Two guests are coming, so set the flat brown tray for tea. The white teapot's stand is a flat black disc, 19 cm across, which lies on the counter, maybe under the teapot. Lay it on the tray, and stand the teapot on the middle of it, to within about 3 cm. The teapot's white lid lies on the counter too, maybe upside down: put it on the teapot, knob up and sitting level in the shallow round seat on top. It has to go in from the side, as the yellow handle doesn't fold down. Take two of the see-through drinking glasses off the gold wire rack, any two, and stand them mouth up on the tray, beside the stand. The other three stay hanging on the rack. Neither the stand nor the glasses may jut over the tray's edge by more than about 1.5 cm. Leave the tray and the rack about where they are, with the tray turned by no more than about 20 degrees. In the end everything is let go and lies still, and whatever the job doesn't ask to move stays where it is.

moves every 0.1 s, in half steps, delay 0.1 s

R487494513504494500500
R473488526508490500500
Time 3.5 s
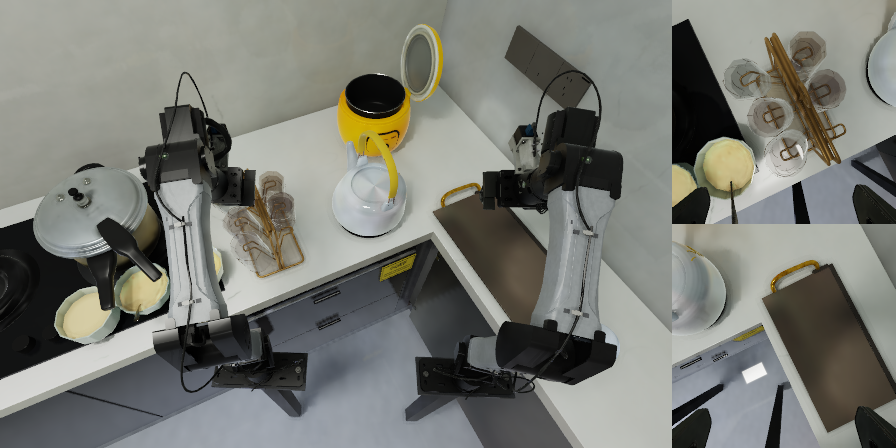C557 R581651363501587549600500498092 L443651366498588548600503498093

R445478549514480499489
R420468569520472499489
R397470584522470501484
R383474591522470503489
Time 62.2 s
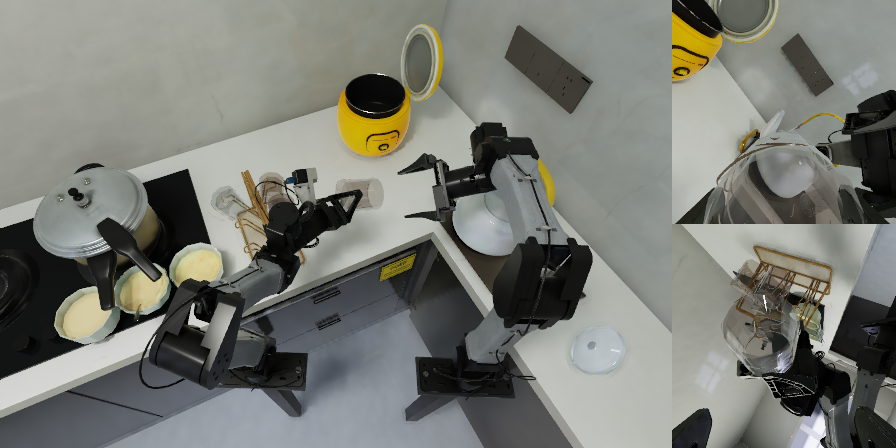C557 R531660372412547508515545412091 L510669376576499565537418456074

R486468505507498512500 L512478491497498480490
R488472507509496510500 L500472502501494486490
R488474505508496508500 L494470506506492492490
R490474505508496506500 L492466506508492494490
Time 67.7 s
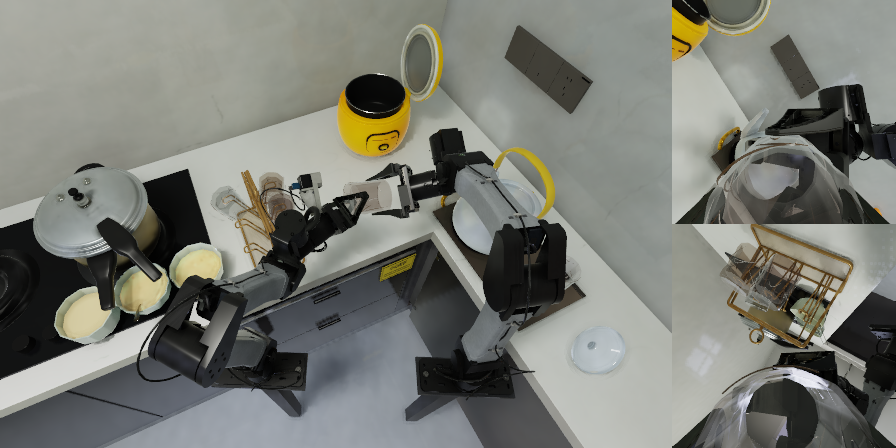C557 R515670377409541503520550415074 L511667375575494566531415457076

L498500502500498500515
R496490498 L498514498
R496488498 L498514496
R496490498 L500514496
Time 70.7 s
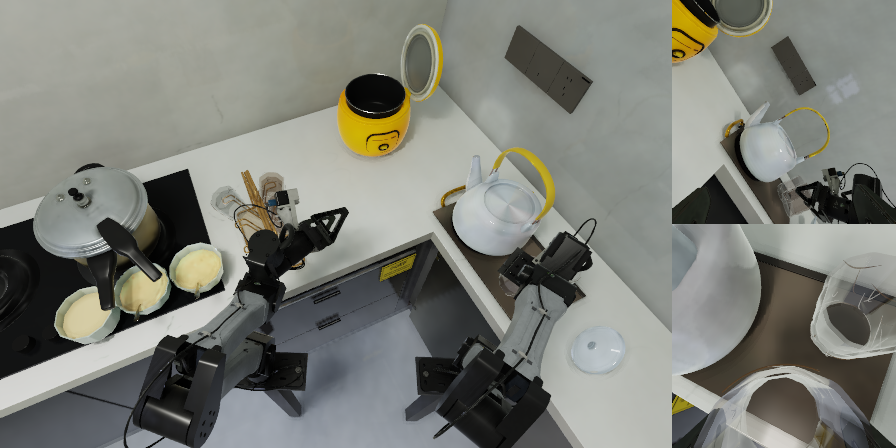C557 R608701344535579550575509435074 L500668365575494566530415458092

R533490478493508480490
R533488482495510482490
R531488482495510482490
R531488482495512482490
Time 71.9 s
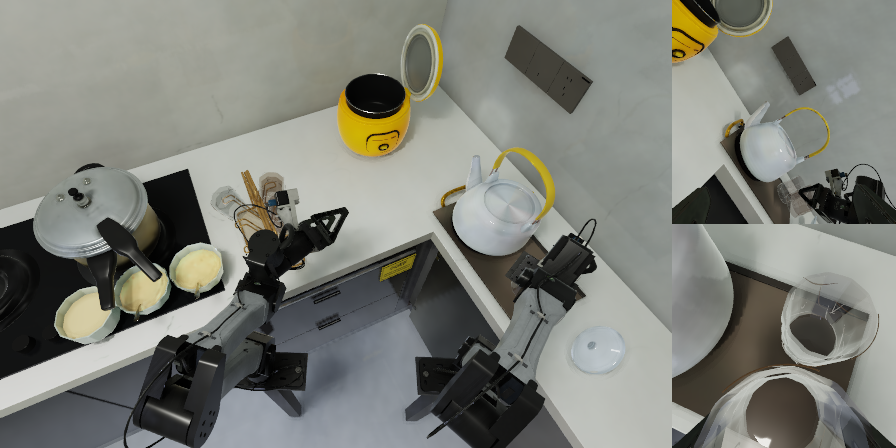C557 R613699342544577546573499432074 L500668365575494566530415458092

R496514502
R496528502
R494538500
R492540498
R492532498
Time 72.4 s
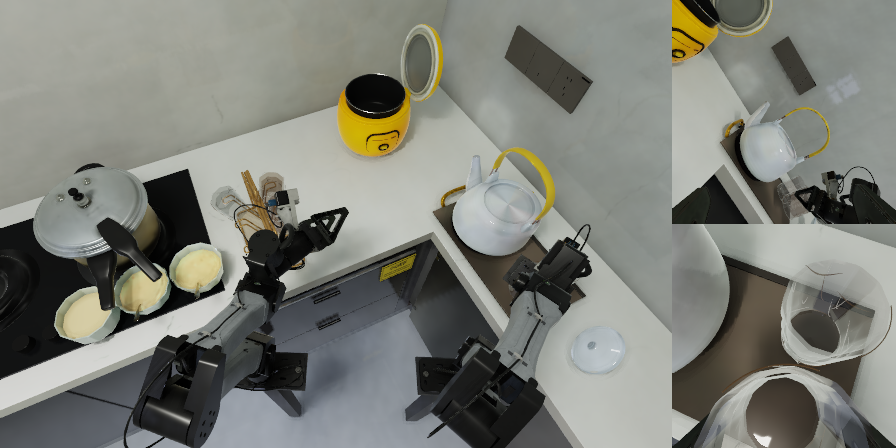C557 R613705341544577547573499432074 L500668365575494566530415458092

R494526498
R496520500
R494518502498500502490
R494518500
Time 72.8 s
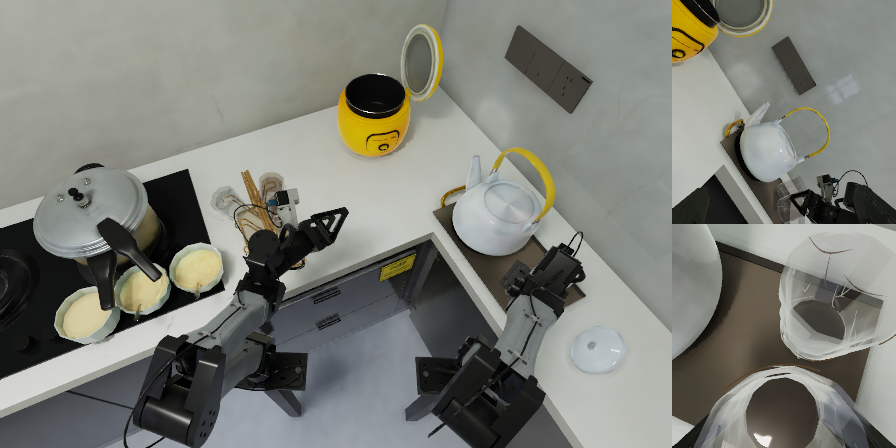C557 R612708340544577546573499432074 L500668365575494566530415458092

R494520500
R494522500
R494516502
R494510502
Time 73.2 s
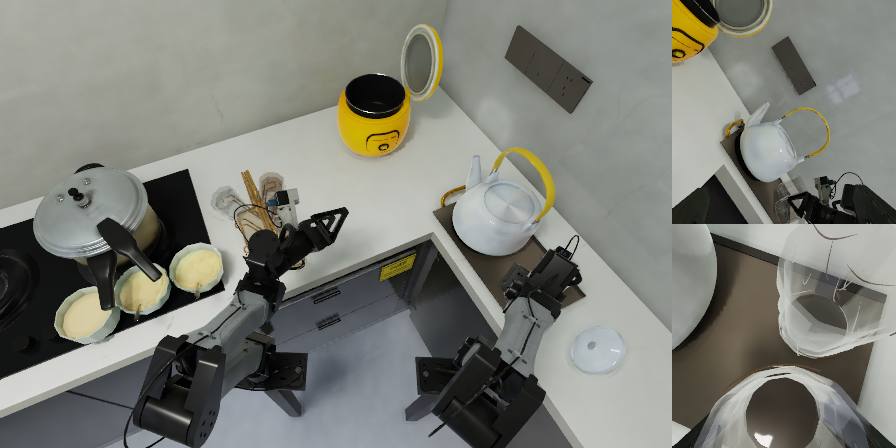C557 R612711340544577546573499432074 L500668365575494566530415458092

R496506504
R496504504
R494504504
R494504504
R496504502
R496504502
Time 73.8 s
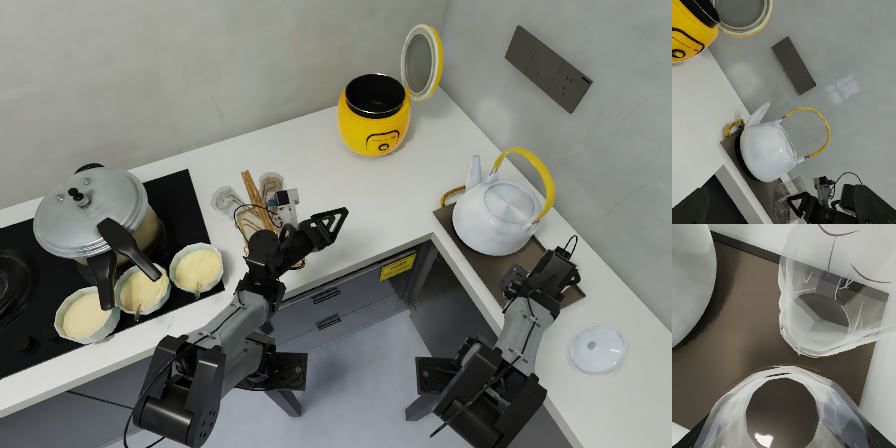C557 R612711340545577546573499431074 L500668365575494566530415458092

R496504502
R496504500
R496504500
R496504500
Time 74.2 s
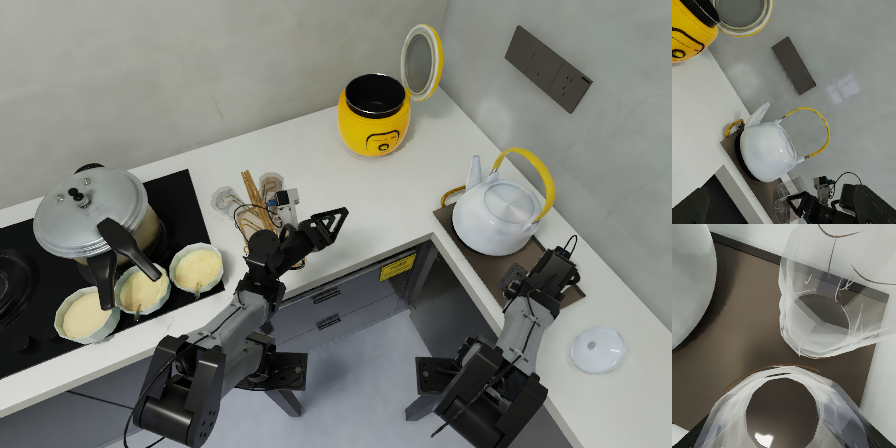C557 R612711341545577546573499431074 L500668365575494566530415457092

R496504500
hold
R498502500498500504519
R498502500498500504519
R498498500500500502516
R502492502
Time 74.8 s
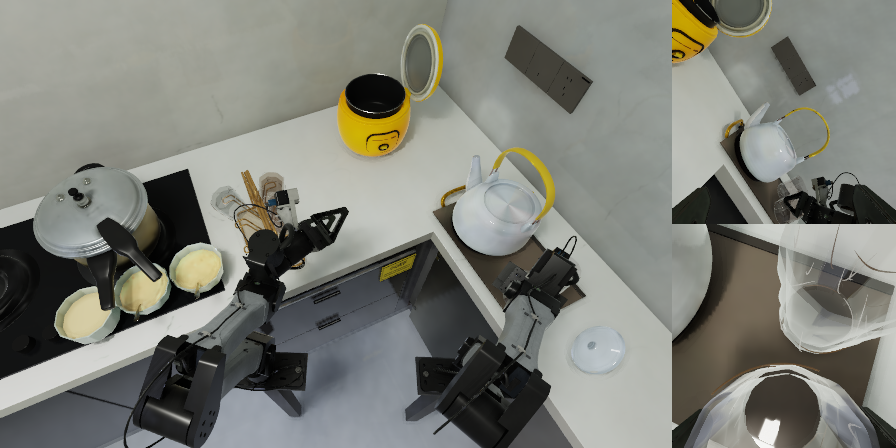C557 R611712340543579544572499431091 L500667365575494566530415457092

R502490504
R502490502
R502472500
R500454498
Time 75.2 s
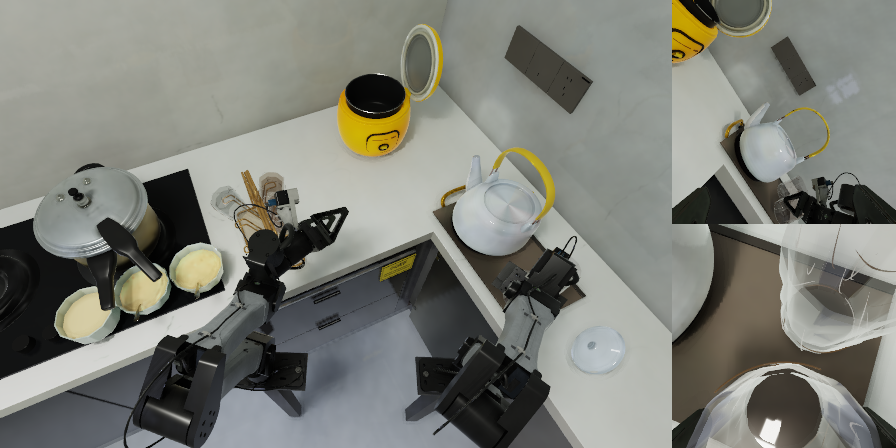C557 R611712340542579544573500431091 L500667365575494566530415457092

R502420500
R502398500504500496500
R516392495500510498494
R532396492494520500494
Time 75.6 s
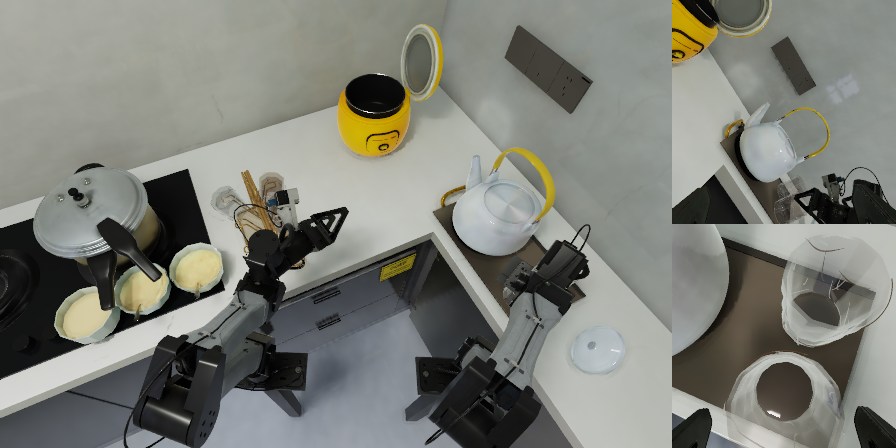C557 R610698338541580543573500431089 L500667365575494566530415457092

R551424485482536509483
R565450478473548514486
R574480468463558518480
R576496462459560518486
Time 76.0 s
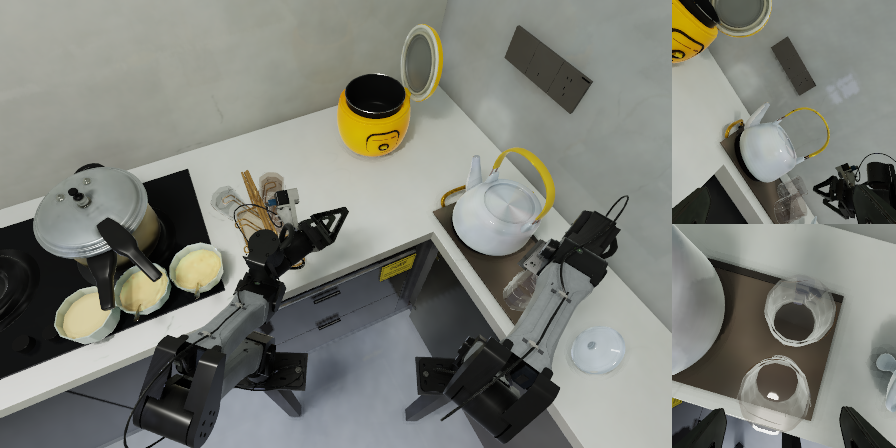C557 R615688337537590524560497420066 L500667365575494566530415457092

R588496455458564508484
R597496446458564500490
R599506436456564496500
R594514429456564496500
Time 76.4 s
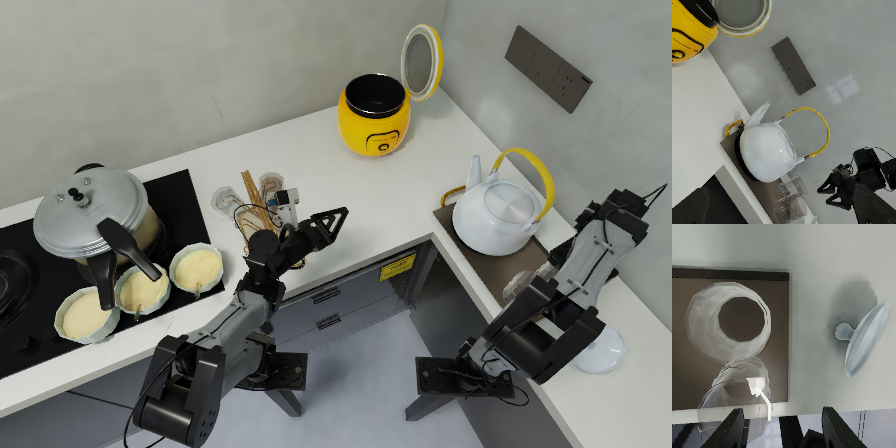C557 R627688331530595493535482408050 L500667365575494566530415457092

R576528430458556498500
R560534434462548500500
R543530443470536500500
R533524454476528497500
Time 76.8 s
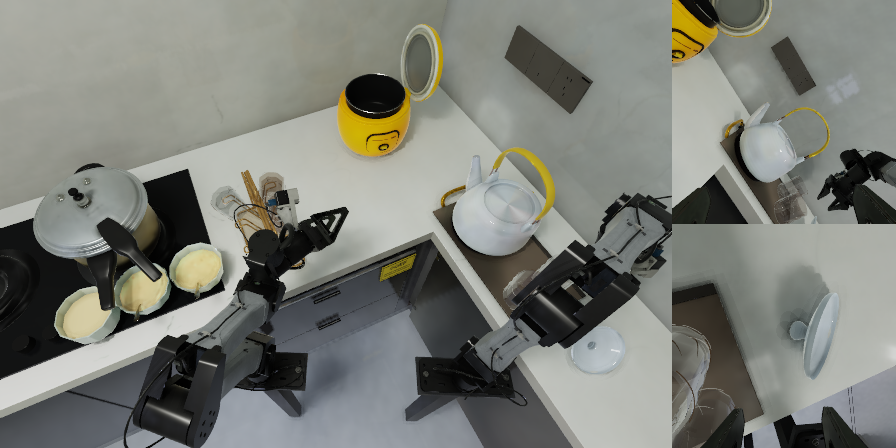C557 R635693324522593471516467407050 L500667365575494566530415457092

R524512467482518495500
R519504475488512495500
R515498479490508495500
R513498481490506497500
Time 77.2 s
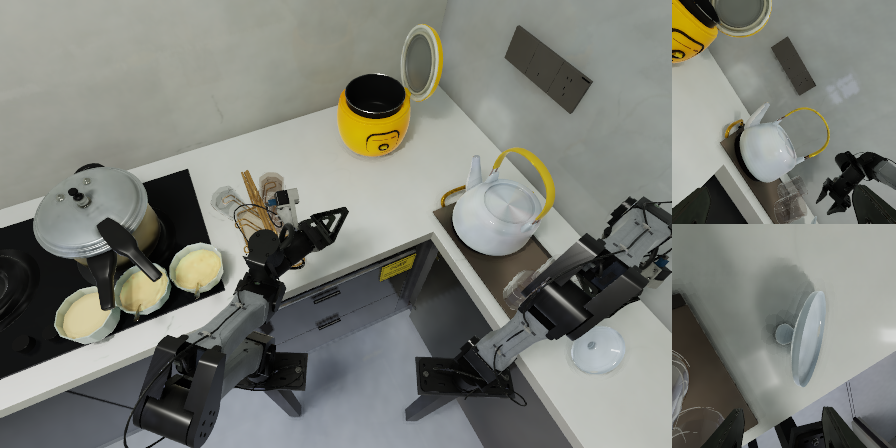C557 R637695322519591464508462408050 L500667365575494566530415457092

R513500481490504497500
R513500483492504496500
R511502485492502498500
R508500492
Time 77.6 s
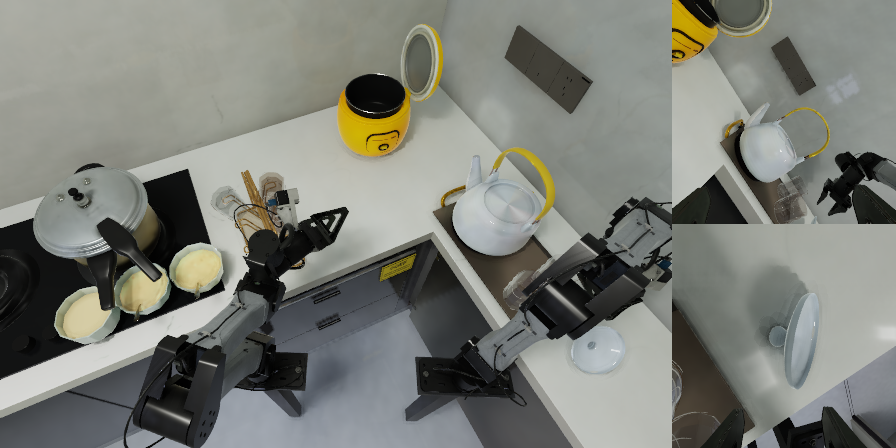C557 R638695320520590461506459409050 L500667365575494566530415457092

R504500496
hold
hold
hold
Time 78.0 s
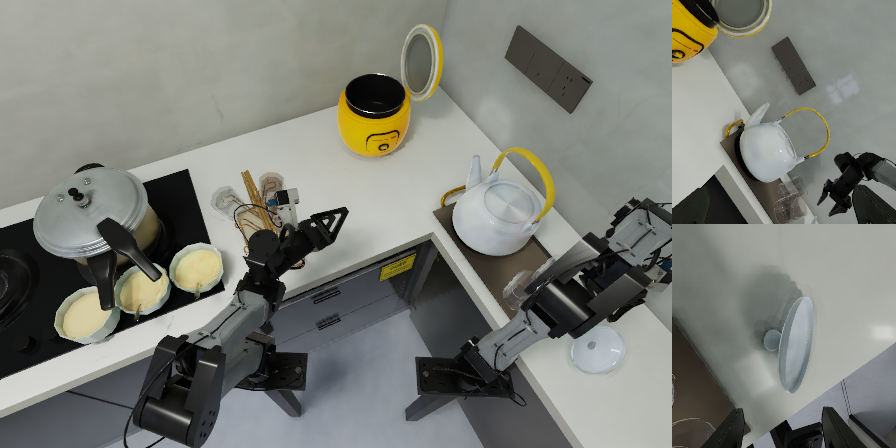C557 R639695319520589460506458409050 L500667365575494566530415457092

hold
R502512494
R503526486
R503542476500498502500
R496554470498494504500
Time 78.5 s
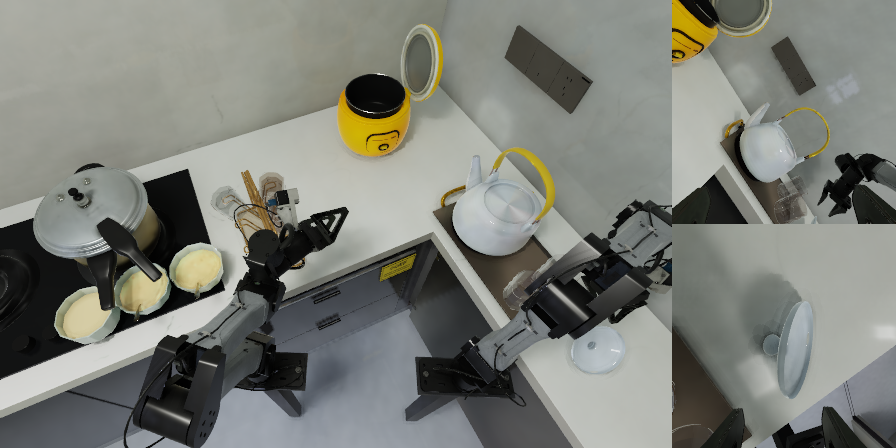C557 R641697318521589460504459409050 L500667365575494566530415457092

R491544474496494506500
R491536478496494506500
R493530482498494502500
R493532482498494504500
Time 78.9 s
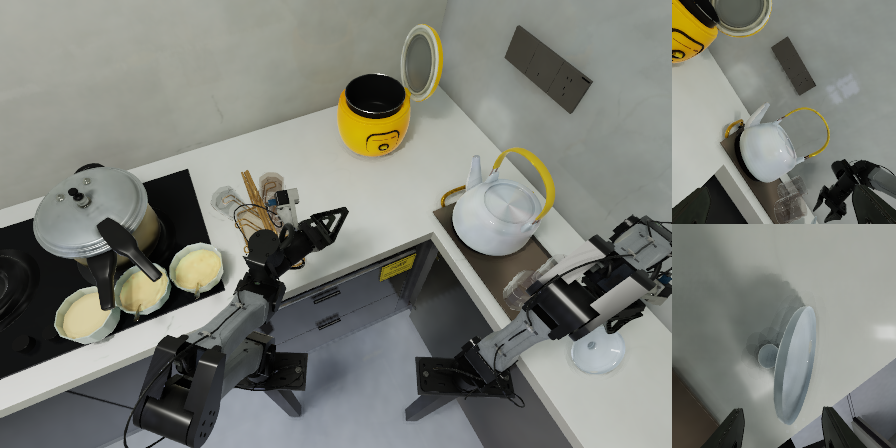C557 R642704315521589460504459409050 L500667365575494566530415457092

R491528484498496504500
R491520488
R489522489
R491524488498496504500
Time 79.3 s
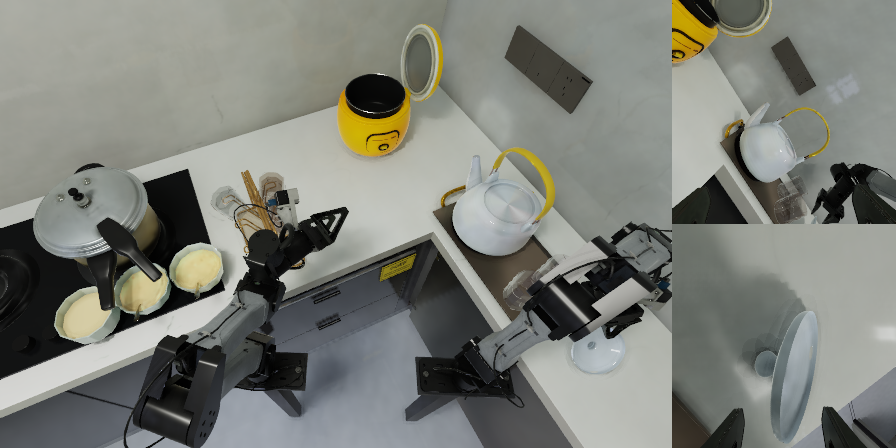C557 R642706314521589460504459409050 L500667365575494566530415457092

R491526486498496504500
R491526486498496504500
R487524489498496504500
R488518493498496504500
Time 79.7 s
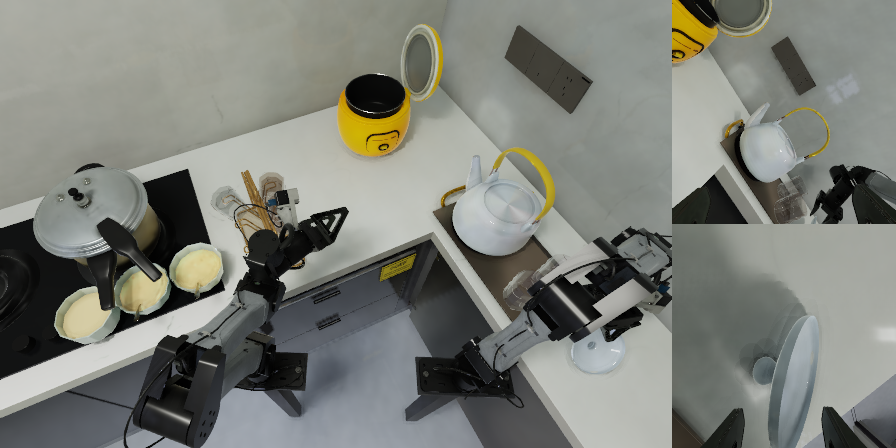C557 R643708313521590461504459409050 L500667365575494566530415457092

R488514495498496504500
R488512495498496504500
R488512495498496504500
R488512495
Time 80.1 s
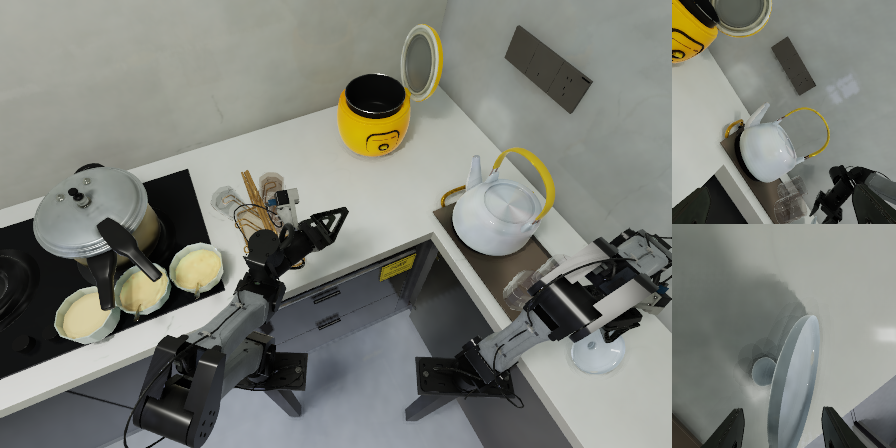C557 R642709312521589460505459409050 L500667365575494566530415457092

R492508496
R496504498
hold
hold
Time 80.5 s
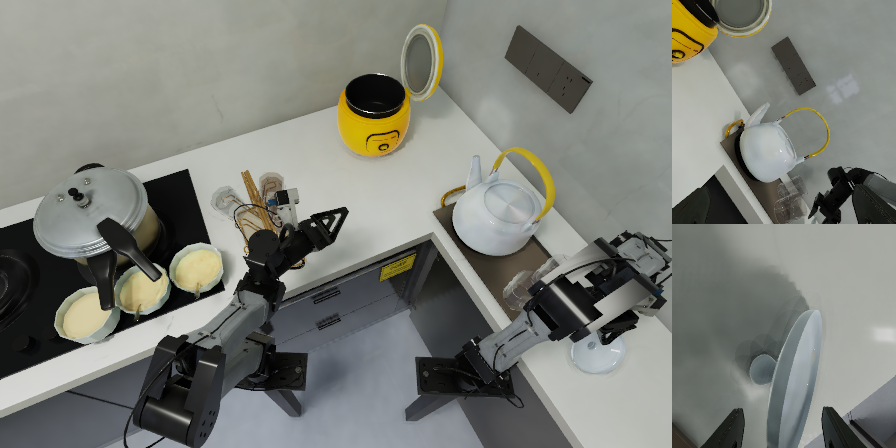C557 R641710312520589460507458410050 L500667365575494566530415457092

hold
hold
hold
hold
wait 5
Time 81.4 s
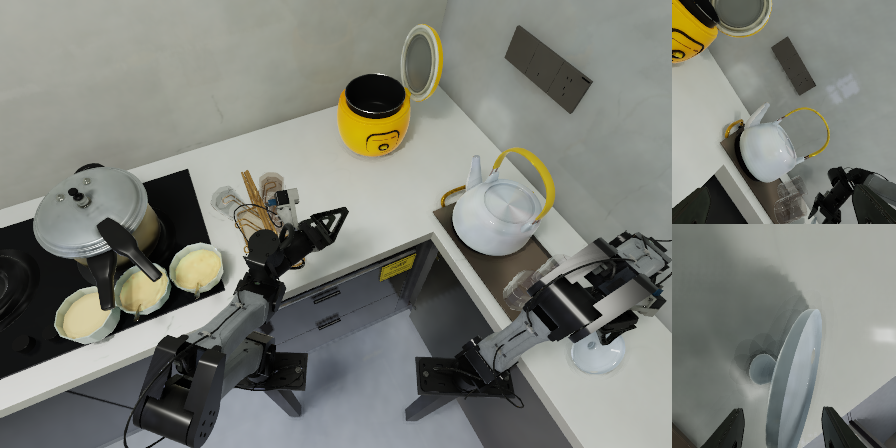C557 R641710312520589460507458410050 L500667365575494566530415457092

hold
R500500500500500500460
R500500502500500500460
R500500500500500500471
R500500500500500500489
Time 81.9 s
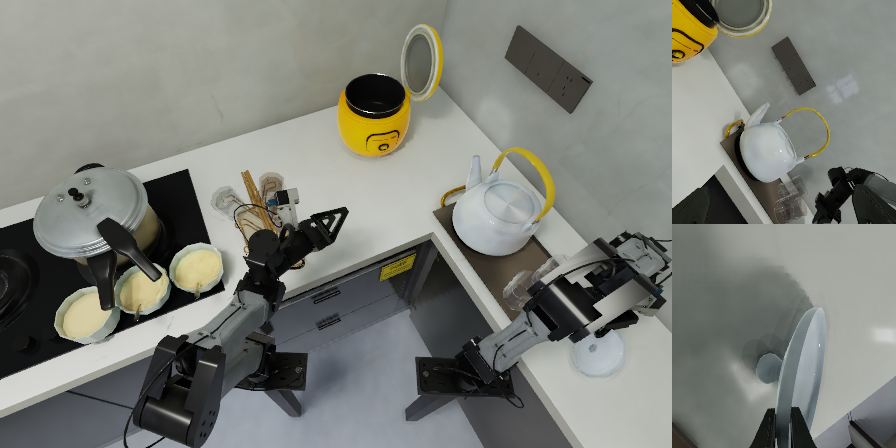C557 R641710312520590460507458409009 L500667365575494566530415457092

R500500500500500500492
R500498502500500500492
R500498500500500500492
R500480500 L515494509500506502494
R500462502 L527488518500514504494
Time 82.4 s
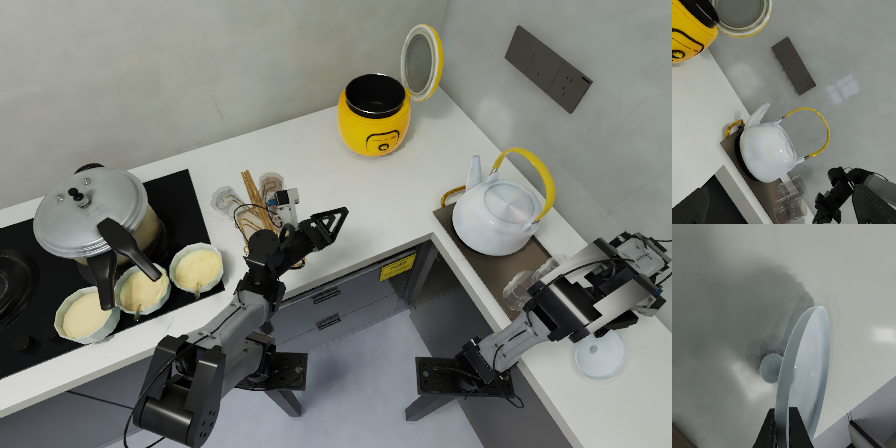C557 R641710312520590460507458410009 L500667366575494566530415457089

R498428506504500498492 L556476535503528510482
R505400516510500491492 L581476544503542514484
R486382533525498485492 L599484554503554516478
R463380546539498482492 L611492552507564516485
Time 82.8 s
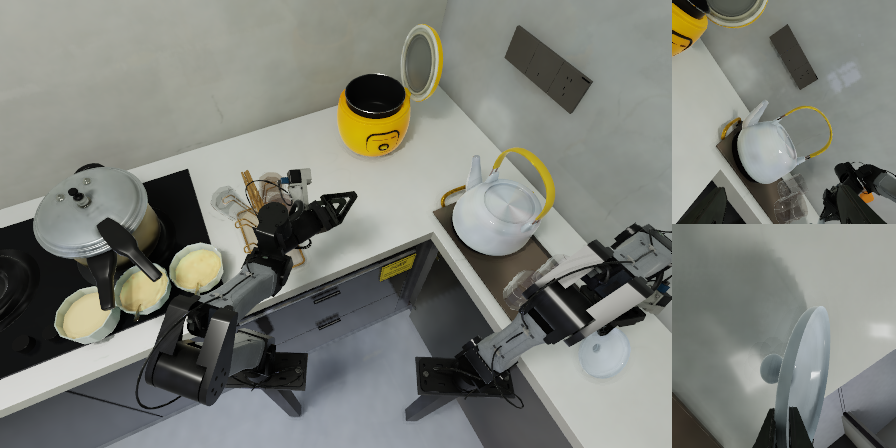C557 R638698311519590461508459409009 L509664378583499556529416455063

R427388558553496483492 L606510540505564514493
R408396571563494484492 L596520525505560512500
R388410570570492490492 L574518506506550508500
R374422567572492498492 L560516497506542504500
